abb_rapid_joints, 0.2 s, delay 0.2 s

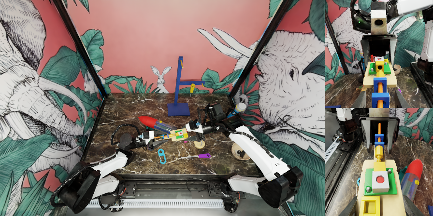R joints 24 74 69 -52 -55 -65, 213 -62 271, -4 87 -49, 97 15 20, 56. L joints -28 70 20 67 52 0, 196 41 268, 12 -98 17, -96 -15 -21, 35. Camera -106 52 886, 62 0 -78, 0 -100 0
T_ROB_R: MoveAbsJ [24.2,73.6,69.2,-52.1,-54.9,-64.5], vmax, fine, tool0;
T_ROB_R: g_MoveTo 56.2;
T_ROB_L: MoveAbsJ [-27.9,69.7,19.6,66.8,52.3,-0.5], vmax, fine, tool0;
T_ROB_L: g_MoveTo 35.3;

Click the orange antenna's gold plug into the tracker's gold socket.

T_ROB_R: MoveAbsJ [24.1,73.7,69.3,-51.8,-55.1,-64.6], vmax, fine, tool0;
T_ROB_R: g_MoveTo 14.5;
T_ROB_L: MoveAbsJ [-24.1,64.7,18.0,62.7,56.4,-1.9], vmax, fine, tool0;
T_ROB_L: g_MoveTo 36.2;
